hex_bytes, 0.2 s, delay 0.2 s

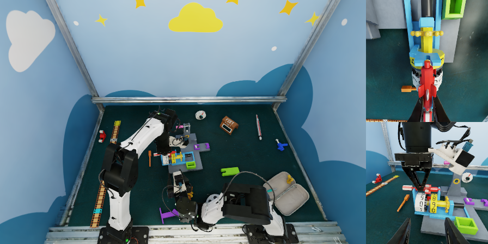R -24 786 337, -28 4 96, 96 0 28, 48. L -76 793 450, 1 100 0, 15 0 -99, 12. Camera 906, 1 78 63, 100 -2 0

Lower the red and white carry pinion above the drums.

80080080080080080075B7FE7FC7E181E7E281BFFF
